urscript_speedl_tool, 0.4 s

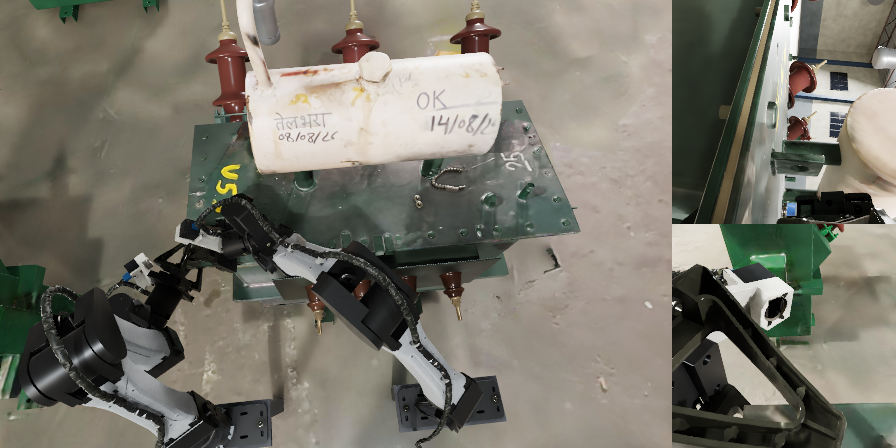R -314 777 254, -92 37 -9, -7 7 100, 15. L -321 782 257, 35 13 93, -1 -99 14, 77. Camera 803, -1 92 38, 100 1 0

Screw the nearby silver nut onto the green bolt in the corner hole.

speedl(in_tool([0.002, 0.000, -0.001, 0.00, 0.00, 0.00]), a=5) # right
rq_move(255) # right
speedl(in_tool([0.002, 0.002, -0.015, -0.01, -0.02, 0.00]), a=5) # left
rq_move(47) # left
